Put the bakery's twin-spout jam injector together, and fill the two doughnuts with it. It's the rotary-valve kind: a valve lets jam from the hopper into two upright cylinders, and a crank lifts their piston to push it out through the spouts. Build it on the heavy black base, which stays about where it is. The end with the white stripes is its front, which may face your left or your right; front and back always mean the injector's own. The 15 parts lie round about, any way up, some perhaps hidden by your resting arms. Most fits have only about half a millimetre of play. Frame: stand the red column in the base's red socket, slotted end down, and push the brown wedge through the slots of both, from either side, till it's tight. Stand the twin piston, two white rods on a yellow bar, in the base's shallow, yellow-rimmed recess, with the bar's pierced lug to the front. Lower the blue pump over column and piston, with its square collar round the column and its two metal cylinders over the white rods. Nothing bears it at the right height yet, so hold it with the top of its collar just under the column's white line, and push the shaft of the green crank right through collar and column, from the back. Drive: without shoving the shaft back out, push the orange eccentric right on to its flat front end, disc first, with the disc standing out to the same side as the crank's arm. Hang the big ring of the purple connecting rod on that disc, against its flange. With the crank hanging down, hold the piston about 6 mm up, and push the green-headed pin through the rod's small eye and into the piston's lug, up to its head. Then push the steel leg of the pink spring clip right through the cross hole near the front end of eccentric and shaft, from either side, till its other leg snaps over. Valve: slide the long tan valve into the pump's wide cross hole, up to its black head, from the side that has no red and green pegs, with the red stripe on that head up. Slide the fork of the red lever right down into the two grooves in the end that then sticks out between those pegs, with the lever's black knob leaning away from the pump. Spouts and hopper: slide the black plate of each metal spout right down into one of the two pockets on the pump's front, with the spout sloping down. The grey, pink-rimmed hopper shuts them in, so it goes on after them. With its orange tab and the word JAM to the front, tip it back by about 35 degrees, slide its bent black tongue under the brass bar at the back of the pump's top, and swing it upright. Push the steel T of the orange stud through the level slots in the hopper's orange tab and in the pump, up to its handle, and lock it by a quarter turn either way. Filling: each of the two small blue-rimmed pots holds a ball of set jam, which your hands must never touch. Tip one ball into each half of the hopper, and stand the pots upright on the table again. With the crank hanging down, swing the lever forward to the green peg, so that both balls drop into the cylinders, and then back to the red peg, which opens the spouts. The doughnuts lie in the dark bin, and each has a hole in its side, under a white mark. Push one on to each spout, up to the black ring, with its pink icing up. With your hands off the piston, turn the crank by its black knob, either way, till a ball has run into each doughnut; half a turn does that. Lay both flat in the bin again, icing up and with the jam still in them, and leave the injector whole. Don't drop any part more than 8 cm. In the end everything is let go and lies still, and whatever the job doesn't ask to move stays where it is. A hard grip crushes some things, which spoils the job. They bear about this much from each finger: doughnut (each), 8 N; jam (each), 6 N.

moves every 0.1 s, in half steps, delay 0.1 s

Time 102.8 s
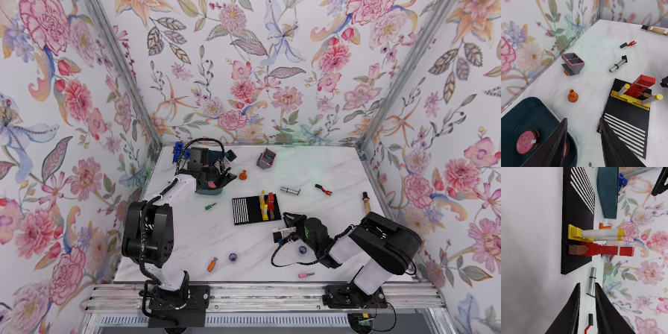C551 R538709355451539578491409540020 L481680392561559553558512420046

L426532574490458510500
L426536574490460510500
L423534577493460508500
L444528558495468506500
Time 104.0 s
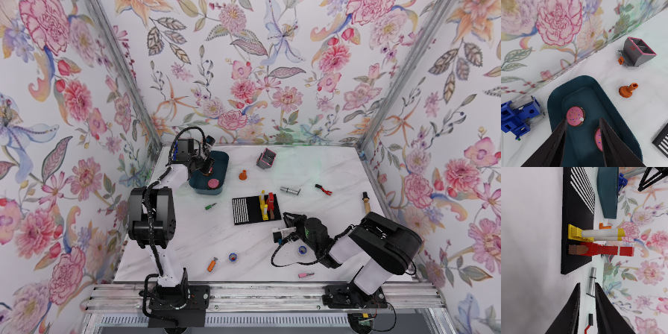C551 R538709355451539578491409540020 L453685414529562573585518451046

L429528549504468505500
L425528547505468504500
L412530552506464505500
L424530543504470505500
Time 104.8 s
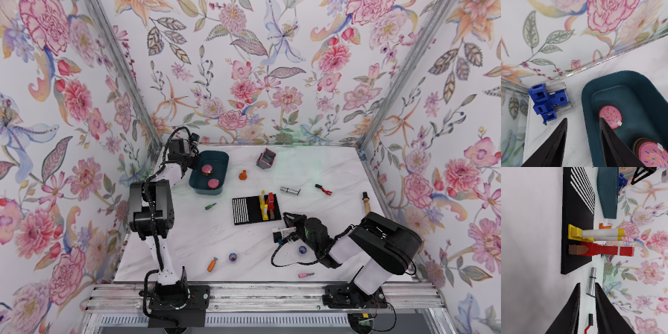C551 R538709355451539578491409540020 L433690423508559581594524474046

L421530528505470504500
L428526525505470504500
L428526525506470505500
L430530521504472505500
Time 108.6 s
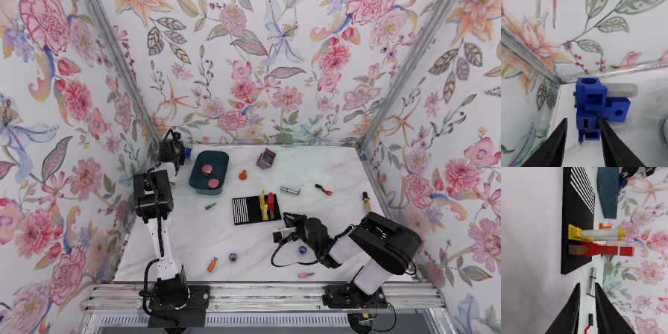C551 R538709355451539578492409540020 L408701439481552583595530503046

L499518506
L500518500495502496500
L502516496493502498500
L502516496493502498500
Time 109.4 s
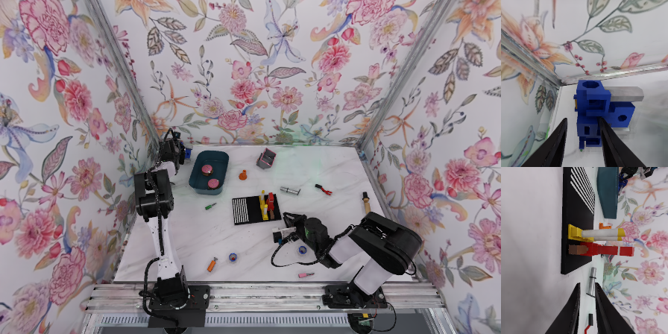C551 R538709355451539578492409540020 L407702440481553583596529503046

L502510496
L502504499
hold
hold
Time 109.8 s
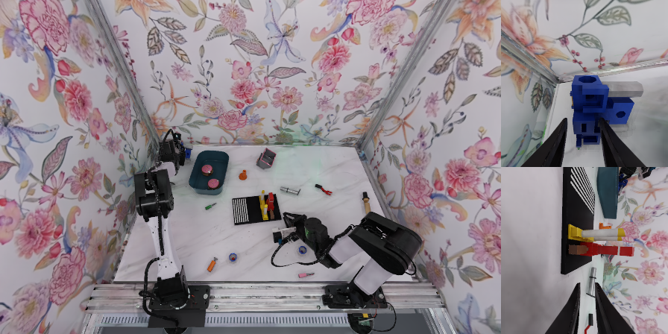C551 R538709355451539578492409540019 L408704439483554582596528502046

hold
L503498500501500502460
L506498501501500502460
L504486499501500502474
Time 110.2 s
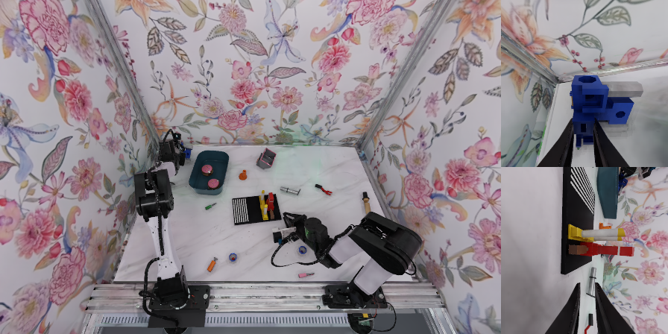C551 R538709355451539578492409540019 L408704439483554582596528502026

L505476496501500502475
L506458488501500502475
L507442480
L507444480
L507446482
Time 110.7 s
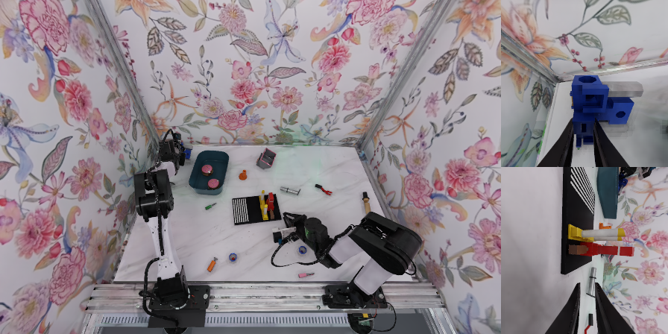C551 R538709355451539578492409540019 L408704438483556581596528501026

L506446491
L505446494507500502490
L503448498508500504490
L499448506511500504490
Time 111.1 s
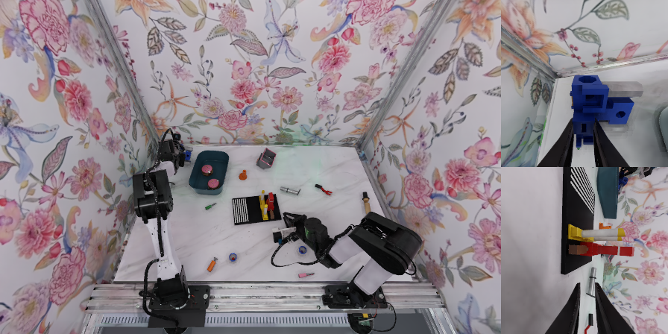C551 R538709355451539578492409540019 L408703435483559579596527500026

L497454510514500505490
L498466511511500504490
L498478511510500503490
L499488508507500502490
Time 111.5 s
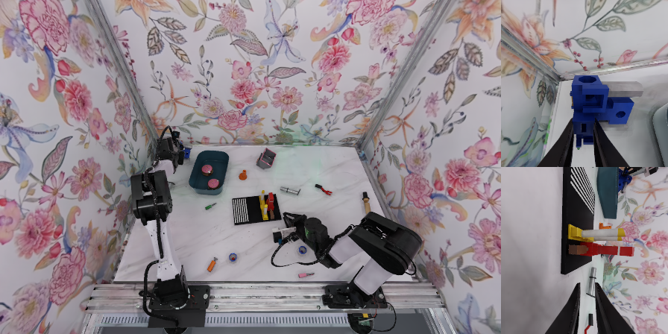C551 R538709355451539578492409540019 L408698435483557581596527501026

L499492508
L500494507
L501498504
hold
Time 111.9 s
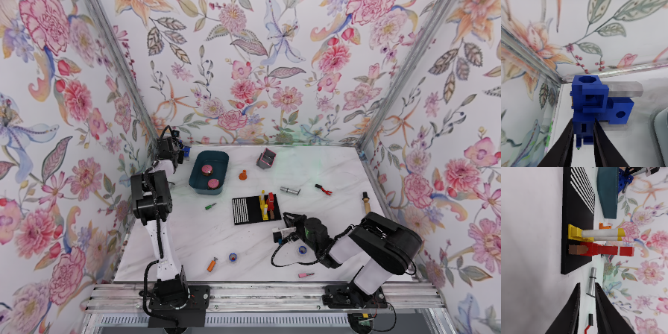C551 R538709355451539578492409540019 L408697436482554582596528502026

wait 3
L503504500
L503504500
hold
hold
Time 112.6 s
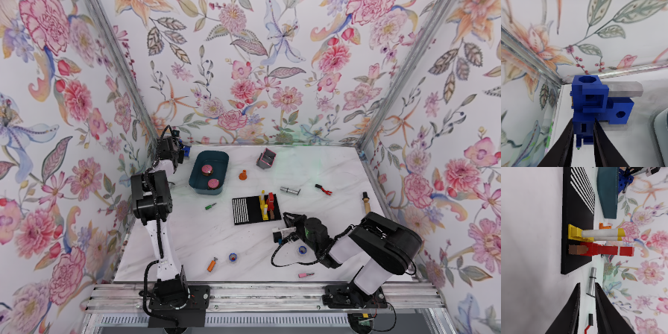C551 R538709355451539578492409540019 L408697436482554582596528502026

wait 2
L513470485503512508490
L531436471508524514490
L544408456514534522490
L556378455521542524490
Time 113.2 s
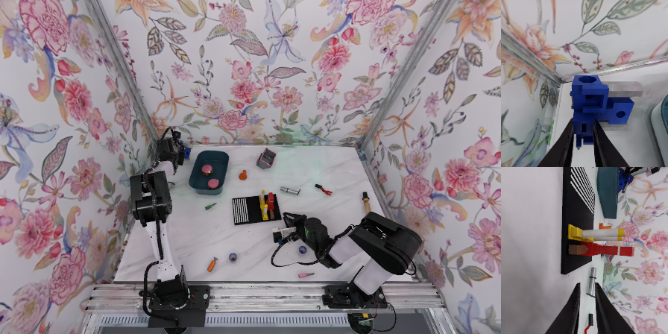C551 R538709355451539578492409540019 L410695432485554583594533495026

L565372460525546526490
L571386461526548528490
L577414459523550527490
L580438454518550527490
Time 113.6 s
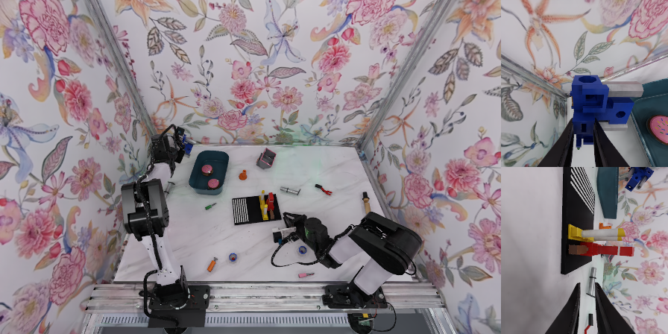C551 R538709355451539578492409540019 L419675426497542591587547482026

L582450455518550527490
L584450456519550525490
L588450458522550526490
L590452459524552525490
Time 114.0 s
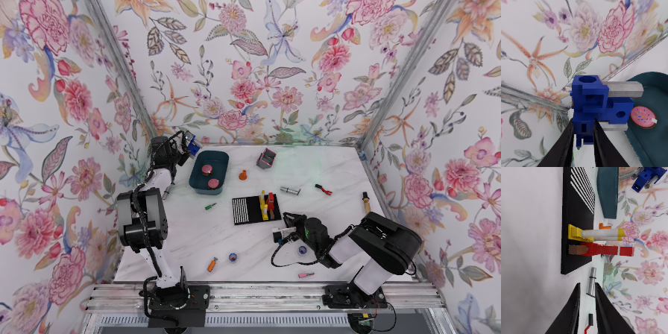C551 R538709355451539578492409540019 L430669419512536593574559468026

L592458460525552523490
L592464460524552522490
L594474458526552521490
L596478457526552521490
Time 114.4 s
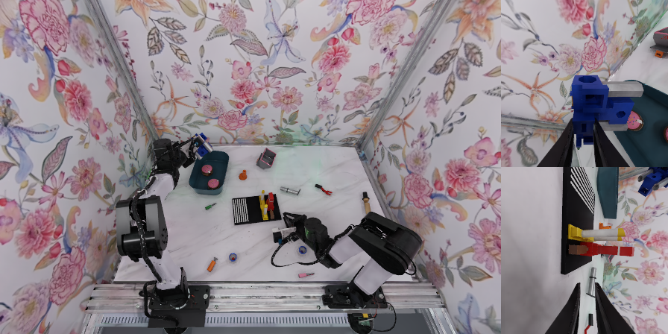C551 R538709355451539578492409540019 L442664414530528591558570459026

L597482456526552521490
L597484456526552518490
L599486455528552517490
L599490452528552517490
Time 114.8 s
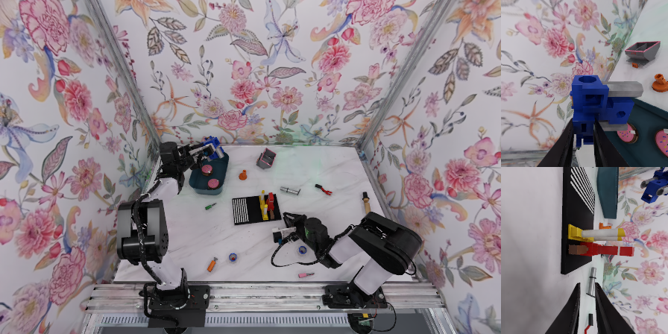C551 R538709355451539578492409540019 L456662409549521585541580457026

L598494450527552515490
L597498449528550514490
L568498461520538510490
L567504459519538508490
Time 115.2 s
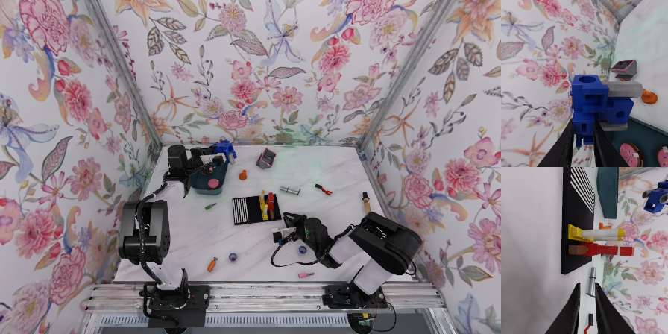C551 R538709355451539578492409540019 L471661404566515574526588460026

L570510457519538508490
L558516464515532506490
L567526456513536507490
L568530453515538506490
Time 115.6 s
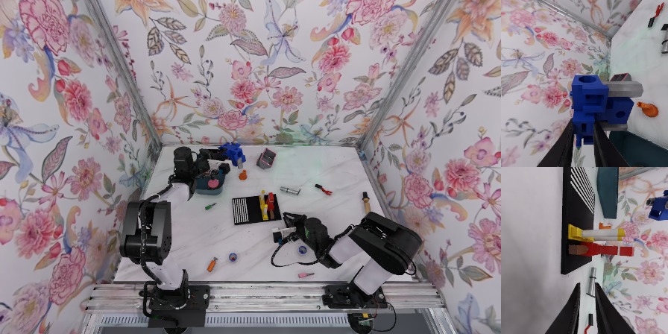C551 R538709355451539578492409540019 L480659399576509565517593467026

L554534462509532506490
L562544455509534506490
L565550453510536507490
L554550459508530507490
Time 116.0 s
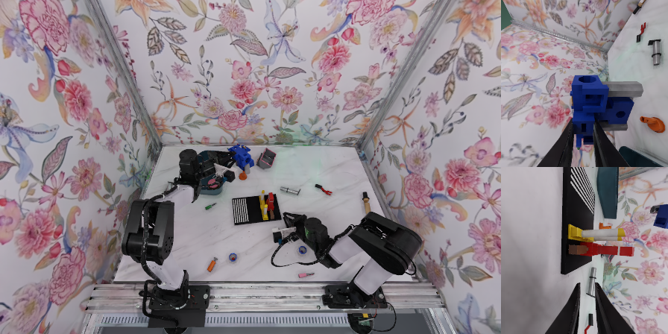C551 R538709355451539578492409540019 L489658393585504553510597476026

L558550454508534507490
L557550446510534507490
L548548454506530505490
L552552446509532506490
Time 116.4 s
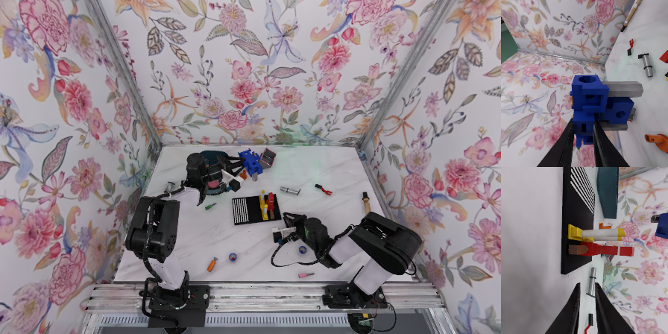C551 R538709355451539578492409540019 L499660386592502539504599485026

L552554443511534504490
L544552449508528504490
L541552448506528505490
L532550453506524505490
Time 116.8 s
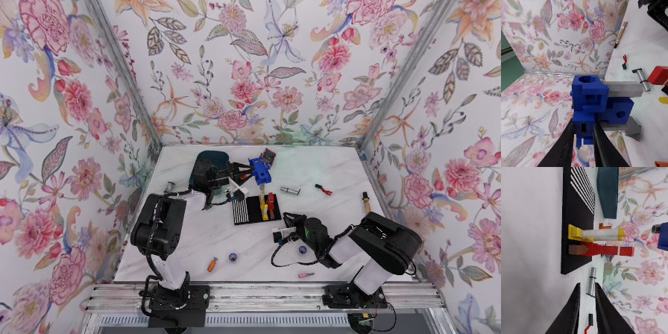C551 R538709355451539578492409540019 L506663378597499526502600495026

L528548458504522505490
L525552463501518504490
L515550476494512505490
L507554487491508504490
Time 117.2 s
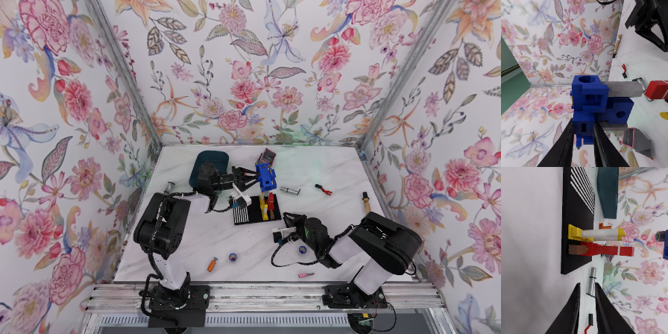C551 R538709355451539578492409540019 L511664372599498516502600504026

L502558493489506506490
L502564496486504505490
L504566495485504507490
L504564495485504507490
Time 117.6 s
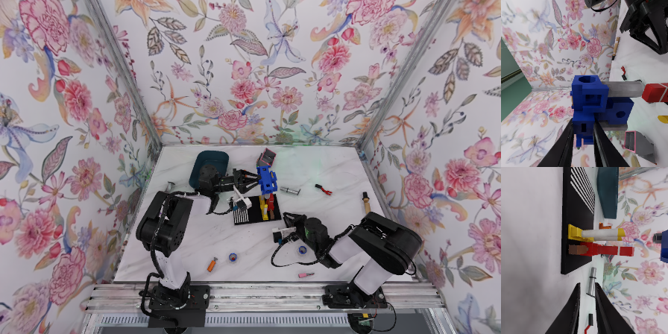C551 R538709355451539578492409540019 L511666371599497515502600506026

L504560495486504505490
L504558495485504504490
L502554496484502505490
L502550496484502505490
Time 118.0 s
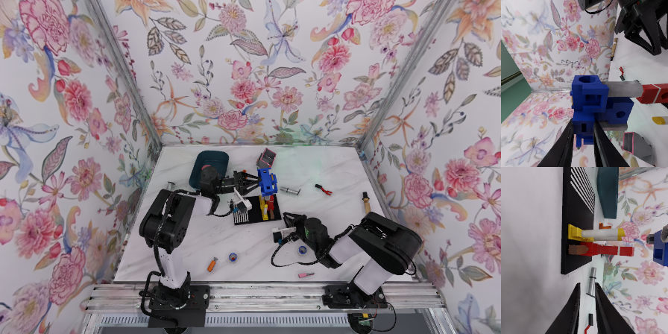C551 R538709355451539578492409540019 L511669371599497514502600507026

L500544497484502505490
L500544497482502506490
L500546497481502505490
L500546497481500505490
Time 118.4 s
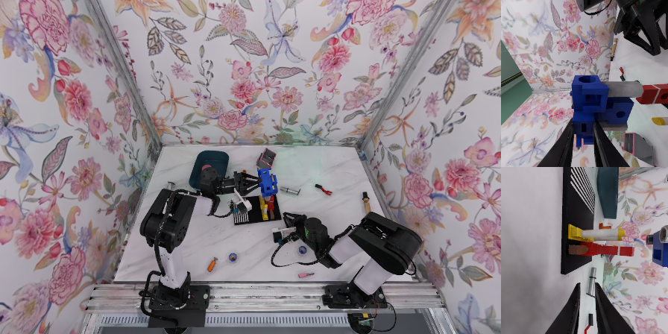C551 R538709355451539578492409540019 L511669371599497513502600508026

L499542498482500506490
L499526498485500504490
L500510500491500502490
L500504500
